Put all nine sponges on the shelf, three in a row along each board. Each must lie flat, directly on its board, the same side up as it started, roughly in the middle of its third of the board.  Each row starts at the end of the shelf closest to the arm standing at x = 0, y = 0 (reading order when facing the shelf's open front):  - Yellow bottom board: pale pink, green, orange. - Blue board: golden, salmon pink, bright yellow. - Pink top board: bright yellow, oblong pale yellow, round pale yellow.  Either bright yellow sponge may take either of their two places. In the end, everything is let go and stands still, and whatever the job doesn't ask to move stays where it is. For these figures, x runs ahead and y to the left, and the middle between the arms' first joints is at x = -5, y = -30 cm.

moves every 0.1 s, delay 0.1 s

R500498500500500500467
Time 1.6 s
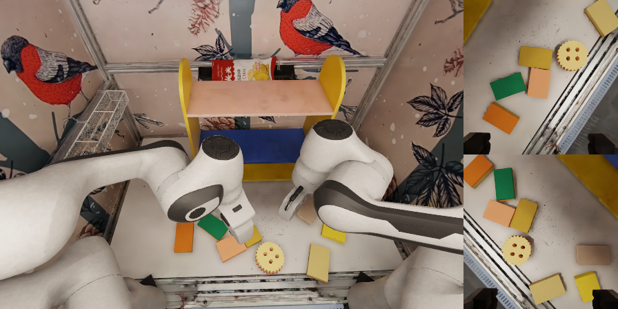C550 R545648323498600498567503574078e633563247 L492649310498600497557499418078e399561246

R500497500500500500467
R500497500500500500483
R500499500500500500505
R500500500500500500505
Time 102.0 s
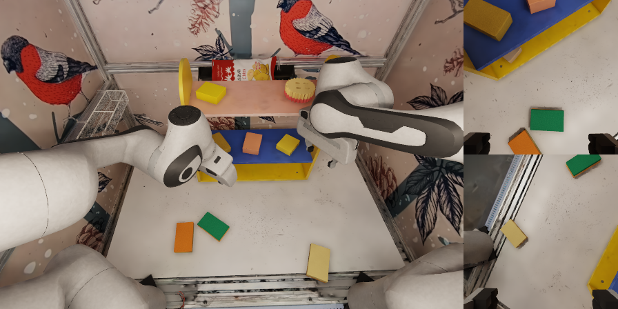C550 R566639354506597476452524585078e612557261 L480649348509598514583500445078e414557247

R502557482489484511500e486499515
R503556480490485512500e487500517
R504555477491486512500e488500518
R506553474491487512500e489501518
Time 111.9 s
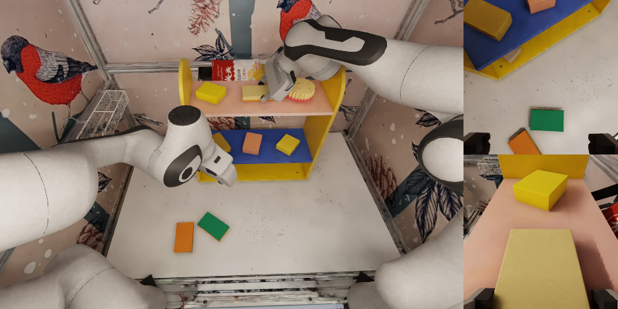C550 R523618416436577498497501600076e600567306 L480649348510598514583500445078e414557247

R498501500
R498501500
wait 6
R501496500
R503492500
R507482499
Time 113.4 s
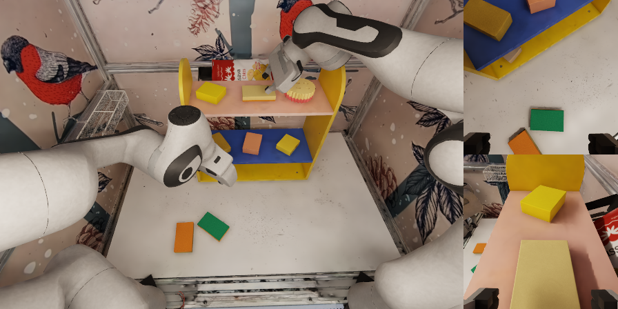C550 R526607413436577498497500600076e601564301 L480649348510598514583500445078e414557247

R502473458
R502476457
R502476457
R502475457
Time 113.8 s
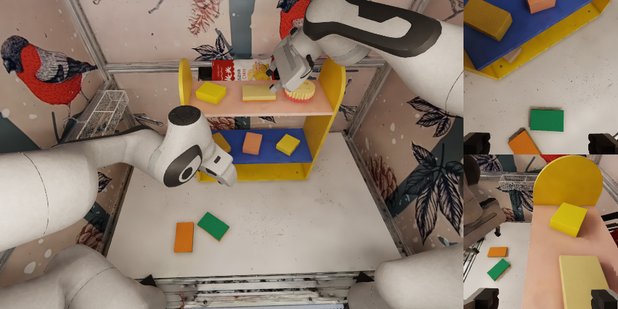C550 R526595396436577498497500600076e601559284 L480649348510598514583500445078e414557247

R502475457
R501486475
R501498493
R501506504
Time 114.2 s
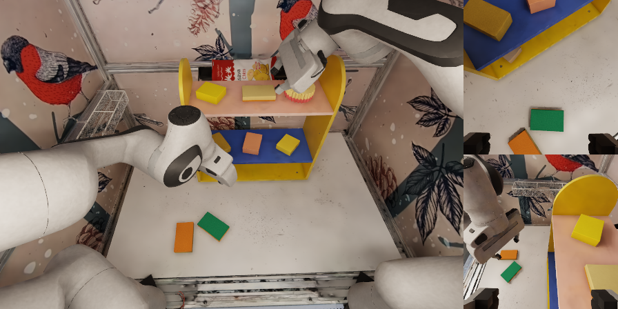C550 R527586382436577498497500600076e601557270 L480649348510598514583500445078e414557247

R500502503
R500497498
R500499497
R500503500
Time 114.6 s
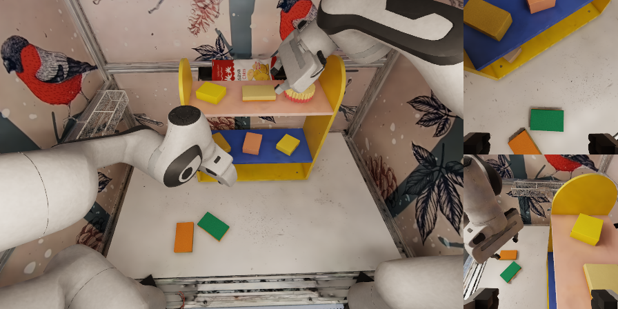C550 R527587383436577498497500600076e601557271 L480649348510598514583500445078e414557247

hold
hold
hold
hold
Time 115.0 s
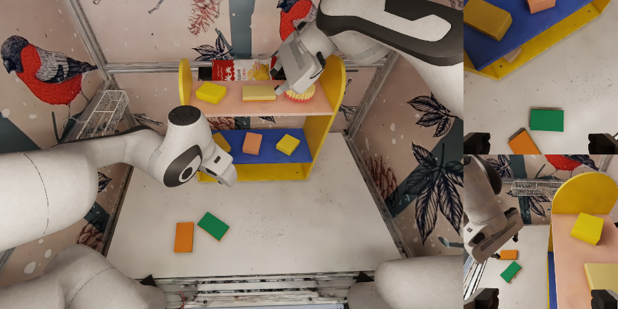C550 R527587383436577498497500600076e601557271 L480649348510598514583500445078e415557248

hold
L494515499497496500500e505498506
L479551496489487501500e518494522
L458592487481476503500e533491544
L443613473478468505500e539493561
L439604457479467507500e533500564
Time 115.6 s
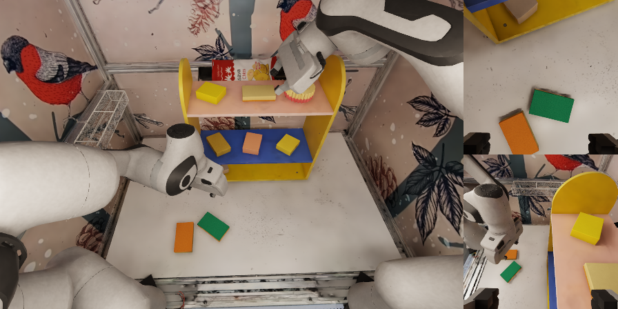C550 R527587383436577498497500600076e601557271 L467676342505600495595494470078e422555259

L447578451483472507500e522505555
L467544465489482505500e512505534
L489514487497493502500e504502512
L501499501
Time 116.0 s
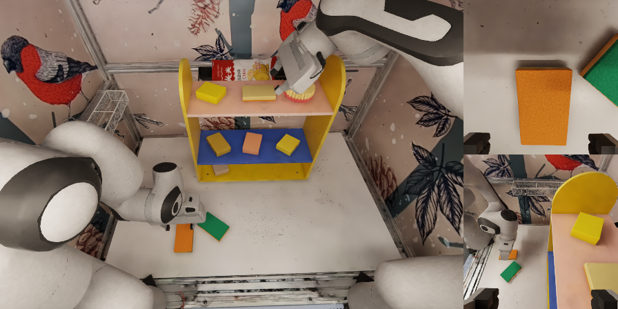C550 R527587383436577498497500600076e601557271 L448704326502596474600499505078e430556280

L502497501
hold
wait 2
L501506498
L502512498
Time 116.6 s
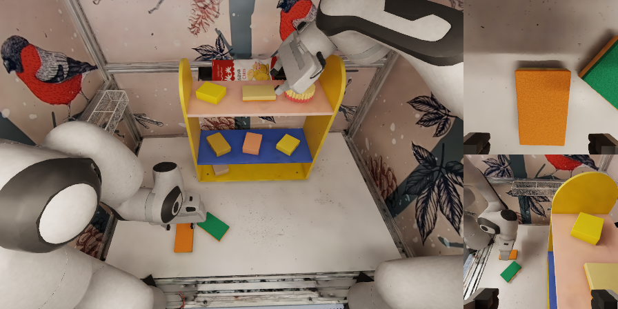C550 R527587383436577498497500600076e601557271 L449704326502597474600499506078e431556281

L503522497
L503526498
L502526498
L502524498
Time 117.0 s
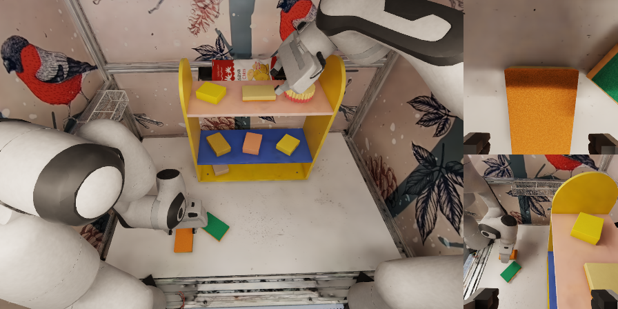C550 R527587383436577498497500600076e601557271 L449712324502597474600500506078e435559290

L502520498
L501518498
L500511500500500500495
L500505501500500500495
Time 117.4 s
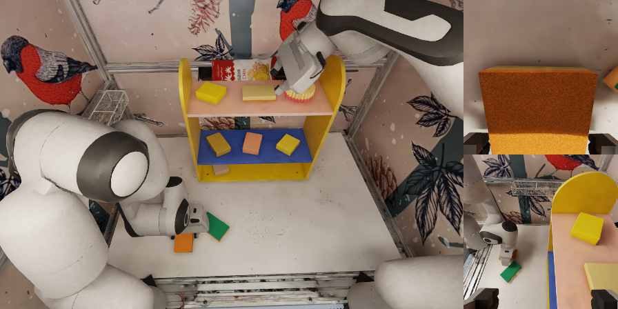C550 R527587383436577498497500600076e601557271 L450720323502597474600500506076e440564300

L500501501500500499495
L500502500500500500495
L499502500500500500495
L500502500500500500495
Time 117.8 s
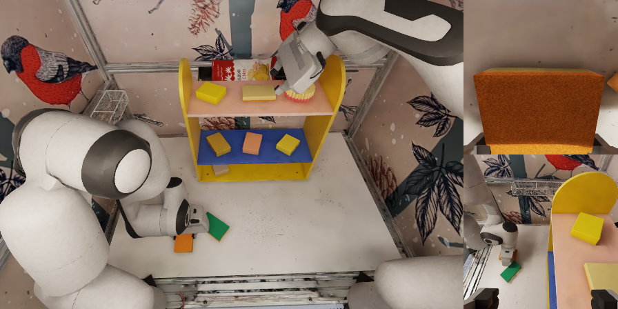C550 R527587383436577498497500600076e601557271 L450721323502597474600499506063e440565302

L500497501500500500495
L500492501500500500495
L500481500500500500495
L499474499500500500495
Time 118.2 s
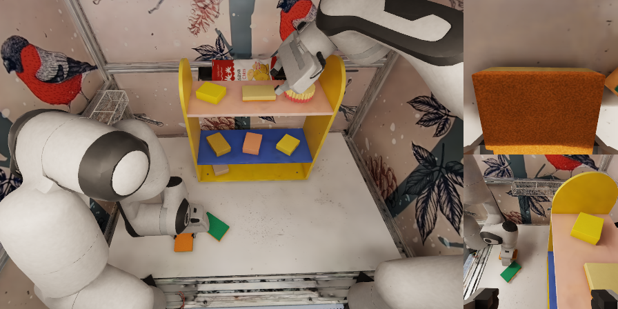C550 R527587383436577498497500600076e601557271 L450719323502597474600499506056e439563298

L499466499500500500495
L499462499500500500495
L499476499500500500495
L498493499500500500508
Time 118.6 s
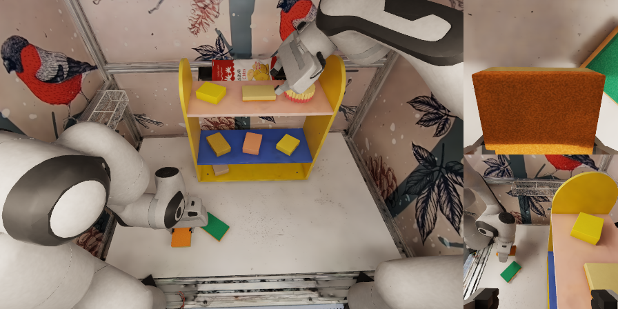C550 R527587383436577498497500600076e601557271 L450705323503597475600499506055e432556282

L498506500
L500503502
hold
hold
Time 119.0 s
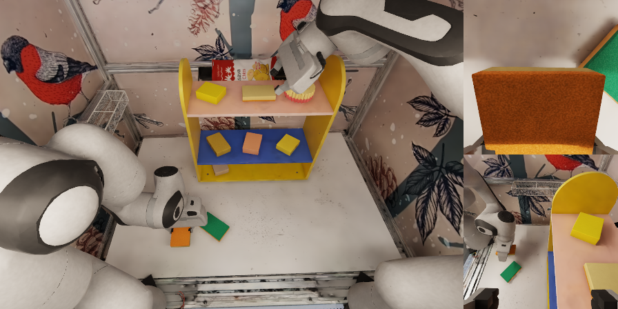C550 R527587383436577498497500600076e601557271 L450705323502597475600499506055e431556280

hold
hold
L507500503500499500500
L514500506500497500500
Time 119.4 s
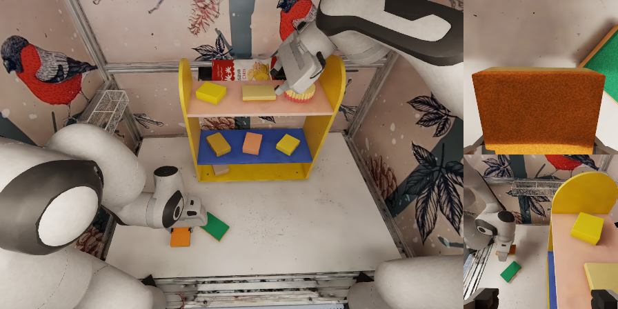C550 R527587383436577498497500600076e601557271 L450705323502597475600499506055e432556280

L525500511499495501500
L531501514499494501500
L531501515500494500500
L531502514500494500500
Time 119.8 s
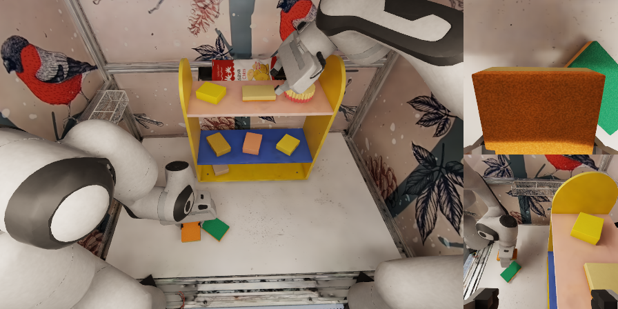C550 R527587383436577498497500600076e601557271 L460704328504597475599500513055e435557283

L530502514500494500500
L534501516500494500500
L520501509499496500500
L519501508499496500500
